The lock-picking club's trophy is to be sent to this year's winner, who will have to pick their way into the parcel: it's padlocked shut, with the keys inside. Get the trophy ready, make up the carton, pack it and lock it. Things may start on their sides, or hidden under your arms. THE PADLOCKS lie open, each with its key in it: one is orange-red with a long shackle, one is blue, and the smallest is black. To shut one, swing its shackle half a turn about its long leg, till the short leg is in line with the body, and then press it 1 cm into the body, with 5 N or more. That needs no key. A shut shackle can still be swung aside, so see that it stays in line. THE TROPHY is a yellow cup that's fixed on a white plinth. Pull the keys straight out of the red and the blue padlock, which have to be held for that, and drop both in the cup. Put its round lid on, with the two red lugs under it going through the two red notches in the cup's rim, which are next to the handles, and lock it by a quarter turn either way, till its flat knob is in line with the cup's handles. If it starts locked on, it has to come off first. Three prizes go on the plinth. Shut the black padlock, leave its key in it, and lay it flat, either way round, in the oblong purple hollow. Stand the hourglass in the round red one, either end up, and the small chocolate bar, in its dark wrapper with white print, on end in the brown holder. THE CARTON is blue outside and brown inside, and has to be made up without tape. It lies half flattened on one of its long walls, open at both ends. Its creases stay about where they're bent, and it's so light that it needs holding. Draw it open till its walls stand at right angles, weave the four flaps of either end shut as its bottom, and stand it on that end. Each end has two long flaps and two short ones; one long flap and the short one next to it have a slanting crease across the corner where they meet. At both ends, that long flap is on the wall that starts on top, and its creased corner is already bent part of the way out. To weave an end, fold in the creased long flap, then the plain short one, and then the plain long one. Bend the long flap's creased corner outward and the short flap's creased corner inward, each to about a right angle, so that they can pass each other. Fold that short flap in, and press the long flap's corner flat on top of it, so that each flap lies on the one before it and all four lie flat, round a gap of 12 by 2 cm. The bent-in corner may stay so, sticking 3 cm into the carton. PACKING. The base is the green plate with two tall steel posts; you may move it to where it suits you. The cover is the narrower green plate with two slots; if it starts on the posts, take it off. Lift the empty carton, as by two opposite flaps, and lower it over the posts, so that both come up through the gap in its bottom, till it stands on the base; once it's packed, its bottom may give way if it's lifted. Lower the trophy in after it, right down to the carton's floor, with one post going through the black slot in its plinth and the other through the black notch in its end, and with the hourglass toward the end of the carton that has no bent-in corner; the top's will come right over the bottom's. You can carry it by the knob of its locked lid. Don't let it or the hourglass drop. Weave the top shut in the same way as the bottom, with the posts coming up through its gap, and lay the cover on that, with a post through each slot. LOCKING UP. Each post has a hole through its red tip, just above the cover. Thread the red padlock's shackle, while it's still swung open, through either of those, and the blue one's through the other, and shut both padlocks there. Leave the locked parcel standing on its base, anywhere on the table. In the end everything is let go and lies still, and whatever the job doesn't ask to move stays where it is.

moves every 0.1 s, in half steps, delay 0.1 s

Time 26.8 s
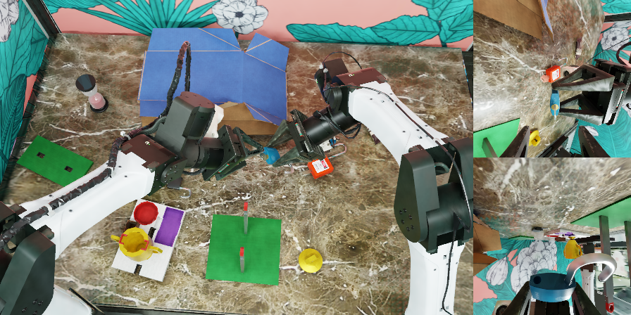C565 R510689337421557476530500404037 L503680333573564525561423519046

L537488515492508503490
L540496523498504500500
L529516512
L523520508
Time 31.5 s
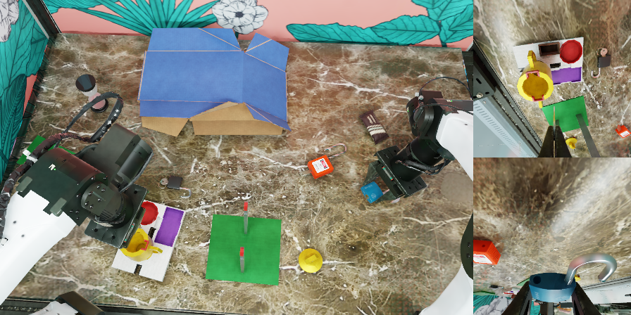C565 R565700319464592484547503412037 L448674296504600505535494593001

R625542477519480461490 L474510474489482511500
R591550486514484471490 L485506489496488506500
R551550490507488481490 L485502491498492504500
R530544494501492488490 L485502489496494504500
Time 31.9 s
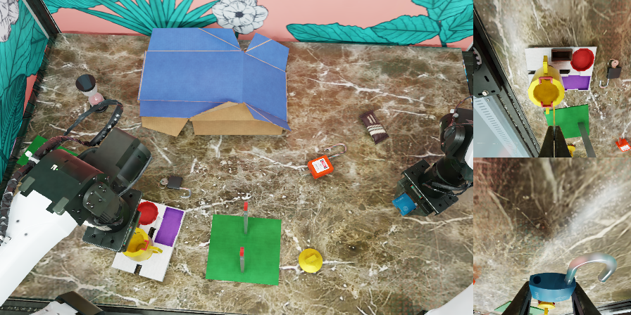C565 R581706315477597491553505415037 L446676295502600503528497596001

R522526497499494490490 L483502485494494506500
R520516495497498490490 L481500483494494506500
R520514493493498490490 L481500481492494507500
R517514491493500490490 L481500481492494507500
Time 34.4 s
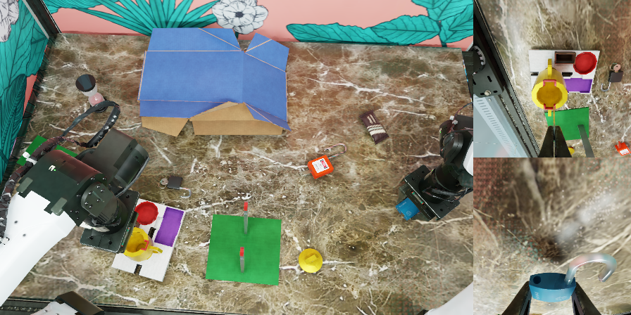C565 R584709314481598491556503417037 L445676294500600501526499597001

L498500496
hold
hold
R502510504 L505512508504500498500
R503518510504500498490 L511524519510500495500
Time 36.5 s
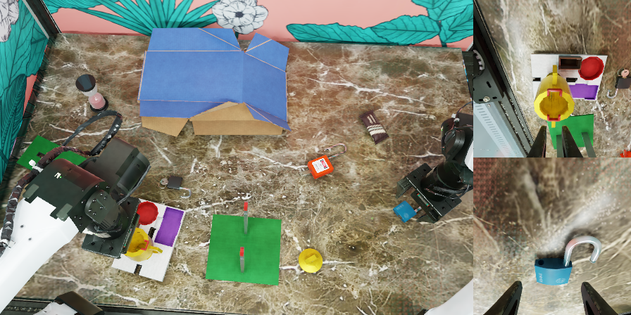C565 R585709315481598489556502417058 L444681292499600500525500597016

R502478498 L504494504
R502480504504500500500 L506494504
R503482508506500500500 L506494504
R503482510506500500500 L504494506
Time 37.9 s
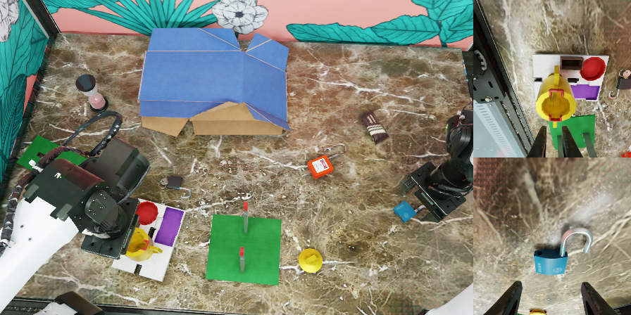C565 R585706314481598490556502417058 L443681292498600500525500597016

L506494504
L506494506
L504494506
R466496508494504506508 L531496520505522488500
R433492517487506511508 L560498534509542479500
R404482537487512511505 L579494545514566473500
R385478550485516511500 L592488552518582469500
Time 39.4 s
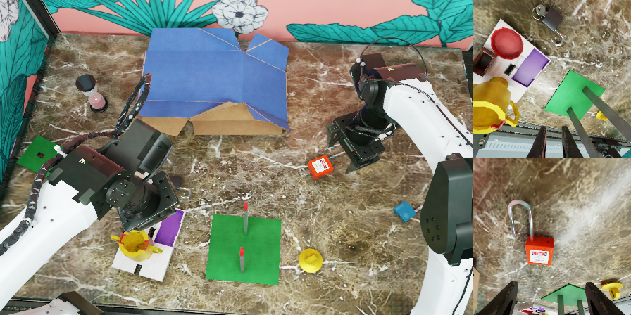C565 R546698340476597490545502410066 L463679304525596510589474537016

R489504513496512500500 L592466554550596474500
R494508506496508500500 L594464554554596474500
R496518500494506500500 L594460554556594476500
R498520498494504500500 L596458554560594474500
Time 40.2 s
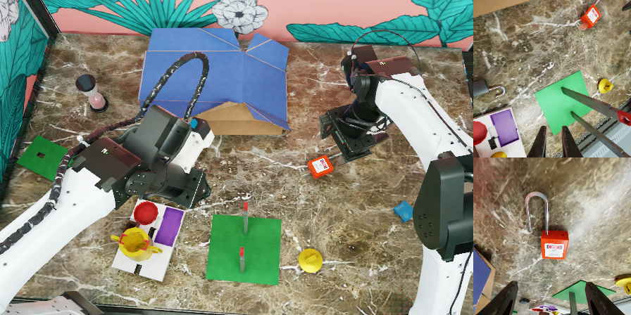C565 R544696343475597492540503408066 L480677314546587515580467450016

R496520498 L594448550572588475500
R498520498 L595446548574588475500
R496522498 L595444548576586475500
R498518500 L595444548578586475500
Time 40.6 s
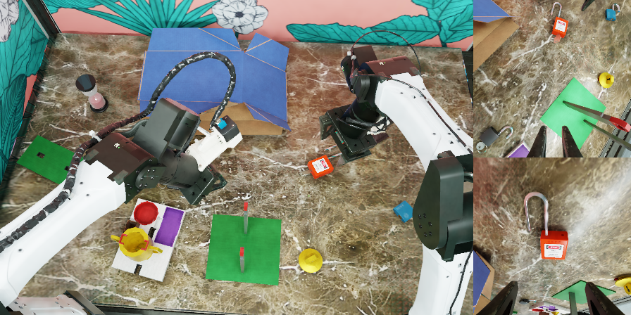C565 R544696343475597492540502408066 L488676319556581516553481417016

R496516500 L593444546580584474500
R496514500 L593442546582584474500
R496514500 L591440546584582474500
R498514500 L589438546586580474500
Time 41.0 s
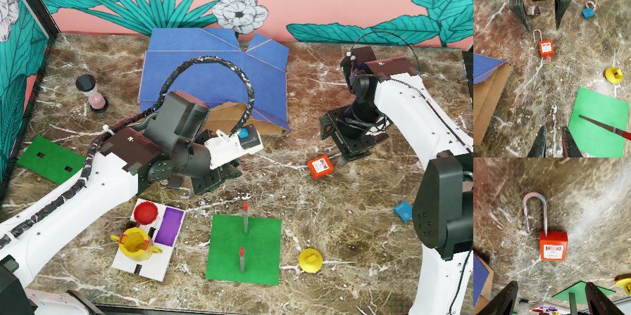C565 R544697343476597492540502408066 L496675324565574516519505402016

R498514500 L585444544587576476500
R496514500 L579450541585572480500
R496514500 L562454530571560483500
R496514500 L549456519557548486500
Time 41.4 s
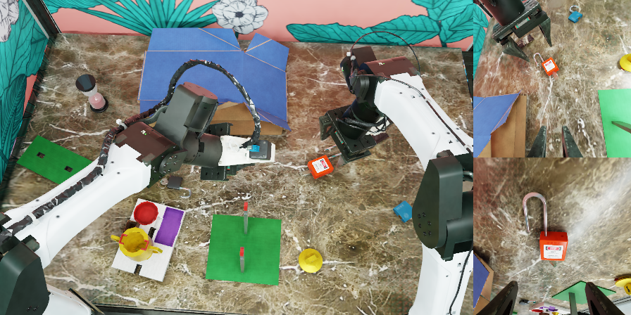C565 R544697343476597492540502408066 L503675329571568516488534407016

R496514500 L535462512539534491500
R498514500 L525472508526522494500
R498512500 L524472506518514493500
R498506502 L524476506511512491500
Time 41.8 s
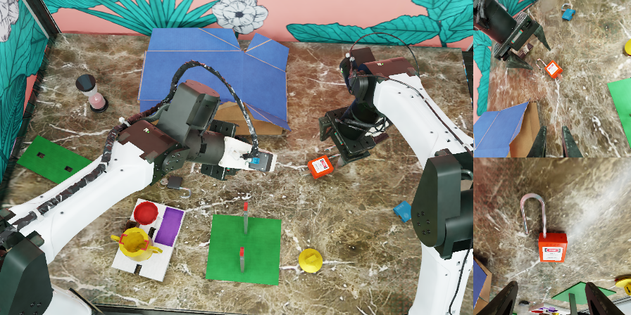C565 R544698343476596490539501408066 L504674330572567516476546415016

R496504502 L524476506511510491500
R498502502 L527474508511508489500
R498502502 L527472508511508489500
R498504502 L527472510511508489500
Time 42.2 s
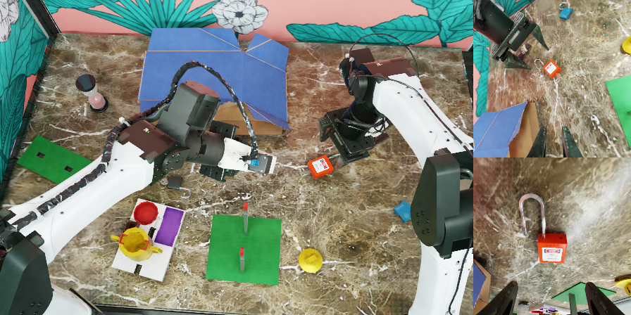C565 R544698343476596490539500408066 L503674330572568516474546415016

R498504502 L527472510511508489500
R498502502 L527472510511508489500
R498502502 L527472510511508489500
R498504502 L527472510511508489500
R498502502 L525474508509506489500
R498502502 L520480505507506489500
R496502502 L514486503505504492500
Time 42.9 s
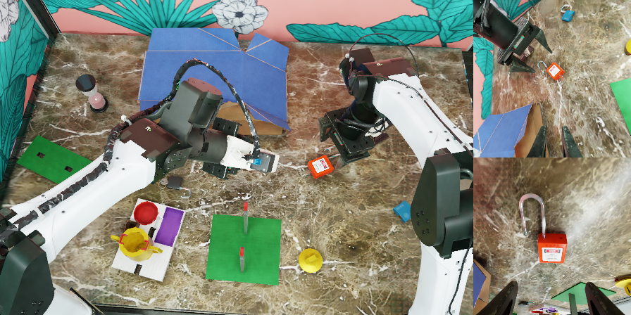C565 R544698343476596490539500408066 L505673331573566517474549417016

R498504502 L512488501504504494500
R498502502 L510490501502504494500
L510490499502504494500
R498502502 L508492499502504494500
R498502502 L508492499502504494500
R498502502 L508490499502504494500
R498502502 L508492499502502494500
R498502502 L508492499502502494500
L508492499502502494500
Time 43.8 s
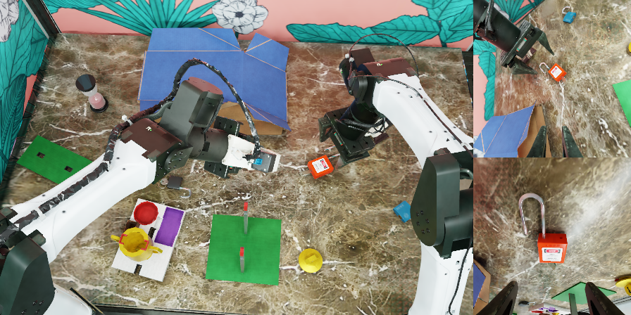C565 R544698342475596490539500408066 L506672331574566517474551418016

L508492499
L508492497
L506494498
L506496498
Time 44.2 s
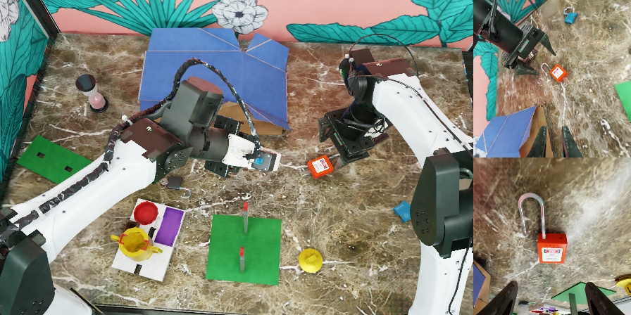C565 R543699342475596490539500408066 L506672331574565517474552418016

L506496498
L504496498
L504496496
L504496496
L504496496
L504496496
L504496496
L504498498
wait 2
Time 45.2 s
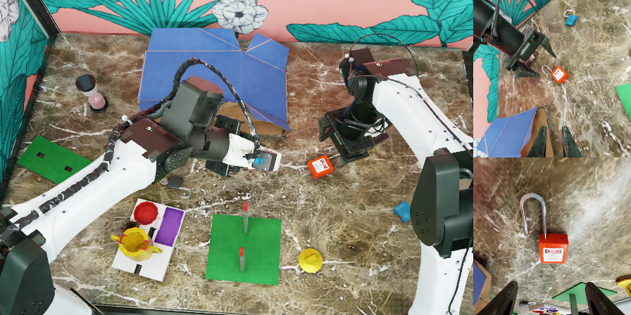C565 R543699343475596490539501408066 L507671331575564517474552419016

hold
hold
hold
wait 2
L498502498
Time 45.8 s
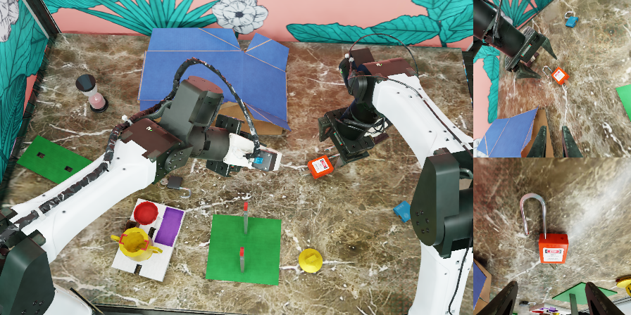C565 R543699343475596490539501408066 L507671331576563517474552419016

R494522504504500500500
R489542511506500502500
R486566505
R486582495
R483580485
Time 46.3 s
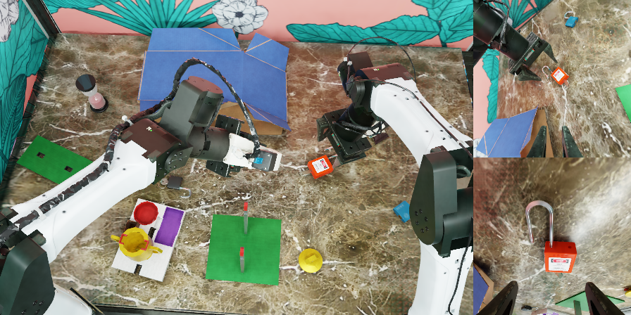C565 R543704344475596493538503408066 L507671331576563517475552419016

R483570485498502500500
R487550485
R491538487498502500500
R495526486
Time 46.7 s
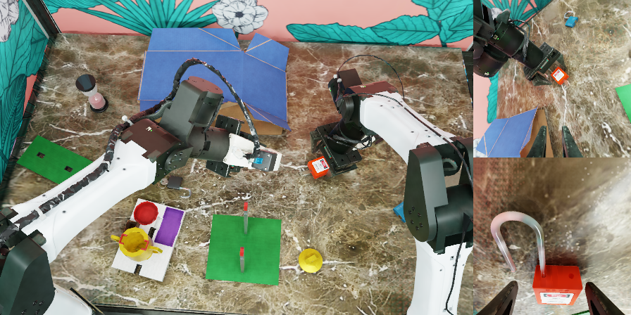C565 R541713342475596492538502407066 L507671331576563517475552418016

R495516488
R497508488
R497502488
R499502488
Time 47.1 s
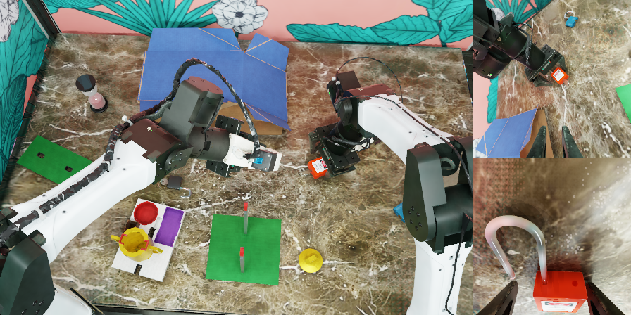C565 R540714343474596493537503407066 L507671331575563517474552418016

R499502486
R499502488
R499502486
R499502486
R499502486
R499502488
R499502486
R499502488
R499502488
R499502488
R499502488
R499502488
R498508478492498499500
R500512470488498497500
R502512472490498497500
R504512476490500497500
R503506492496500498500
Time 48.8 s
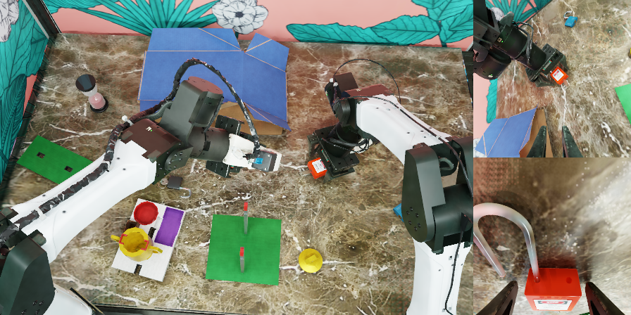C565 R540714341475596490538500408066 L507671331575564517474552418016

R502500506502500500500
R503500508
R502500506
R502500506
R502500506
R502500506
R502500506
R502500506
R502500506
R500500506
R500500504
hold
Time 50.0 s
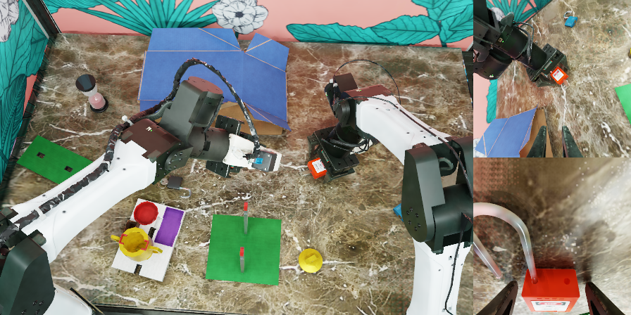C565 R540715341475596490538500408066 L507671331575564517474552418016

hold
R500500502500500500460 L500500500500500500534
R500500502500500500460 L500500500500500500534
R500500502500500500479 L500500500500500500518
R500500502500500500488
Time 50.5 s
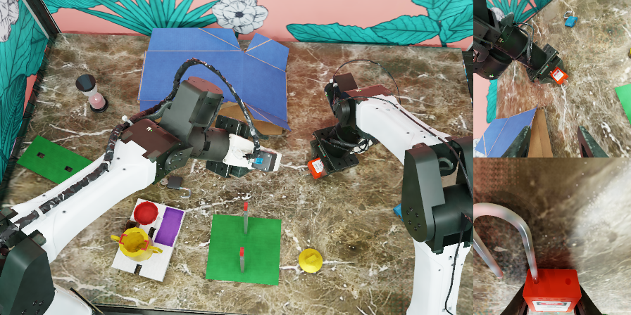C565 R540715341475596490538500408039 L507671331575564517474552418049

R500500502500500500488
R500500502500500500488
R500500496
R499500492496500500490
R495458492498502506490
R493416492499504514490
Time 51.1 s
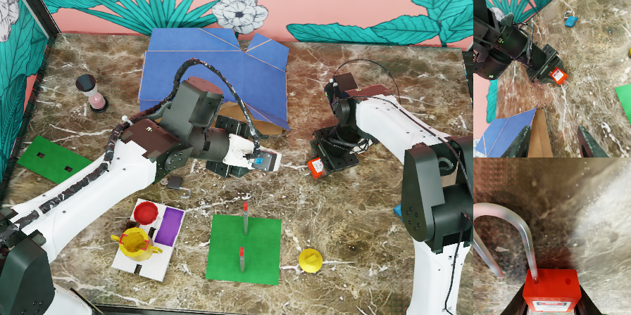C565 R540715341475596490538500408039 L507671331575564517474552418049

R469396484490508537490
R450384475482514559490
R438380472477518580490
R430380471474520590490
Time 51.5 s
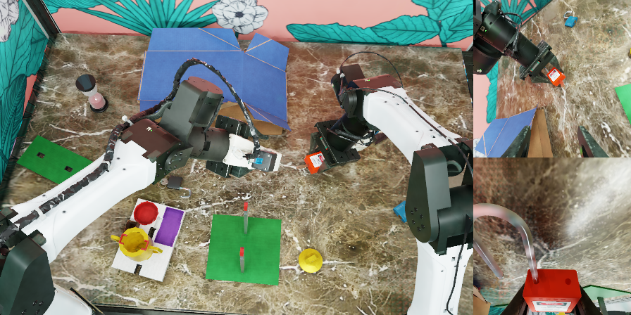C565 R536706340460590486534501406039 L507671331575564517474552418049

R428386469474520590490 L502498502
R428392469476518586490 L502498504502500500500
R446414474482512563490 L515504515506496500500
R462432479489508543490 L526510526508492497500
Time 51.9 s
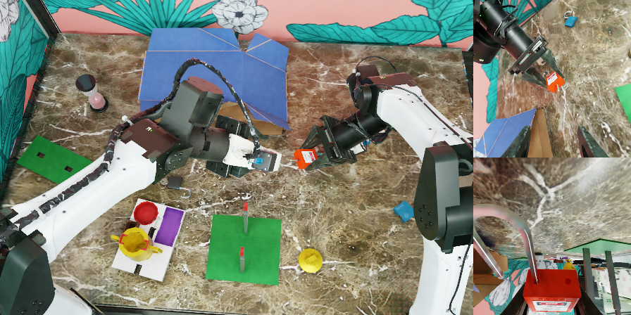C565 R528696338429568481525500403039 L507671331575564517474552418049

R481446487496506526490 L542522525508494497500
R493460488497506514490 L552536527504496498500
R495464488497504510490 L543548519498498502500
R497464490499504510490 L533544516498498502500
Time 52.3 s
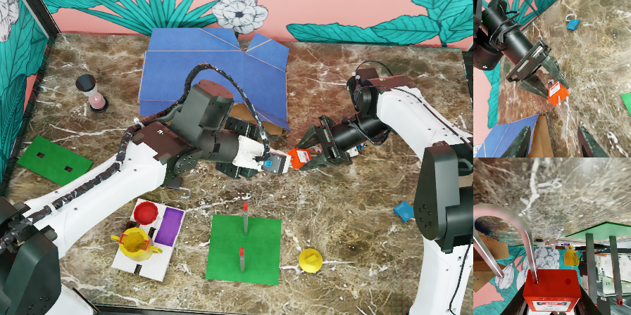C565 R525694337423560481524500403039 L512674331576562516474553419049

R497464490499504510490 L521522517500496502500
R497464490499504510490 L515510517
R497464490499504510490 L511508519
R497464490499504510490 L509508519
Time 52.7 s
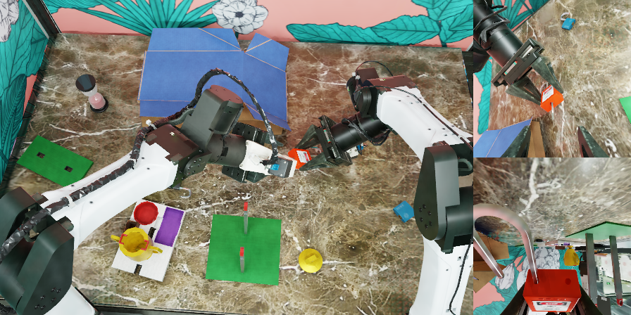C565 R525694337423560481524499403039 L514677330576564514473551418049

R497464490499504510490 L509508519
R497468490501504508490 L509508519
R497476492498502506490 L509508519
R498490494 L509508519
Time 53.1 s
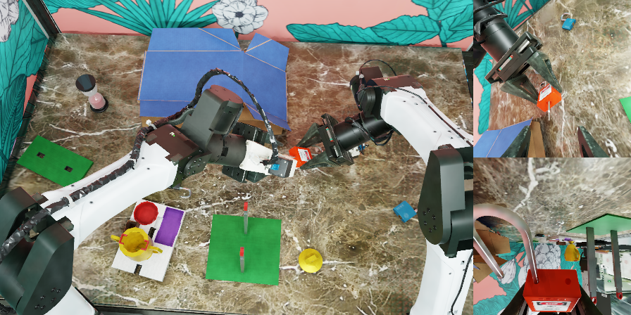C565 R525690336420558482522501403039 L514677331576563514473551418049

L509508519
L507506518
L507498514
L505492510
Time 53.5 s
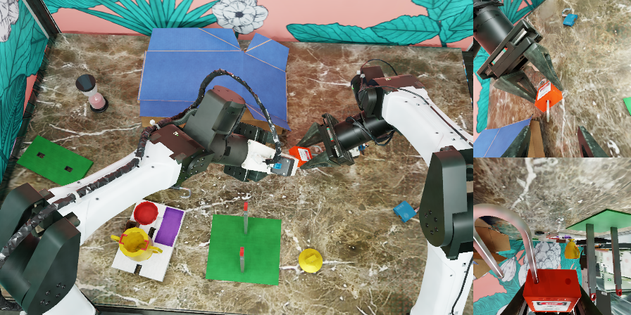C565 R525689336420557482522501402039 L515679332575564515474551418049

L504492506
L504494504
L502496504
L502496504
L502496504
L502496504
L502496504
L502496504
hold
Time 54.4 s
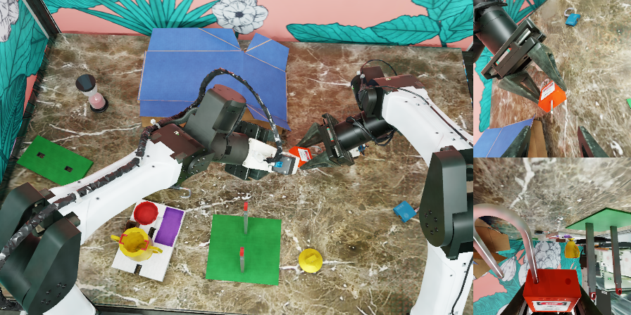C565 R525689335420557482522500402039 L515678333575564516474552418049

hold
hold
hold
L506510500499498510482
L512520499499494520482
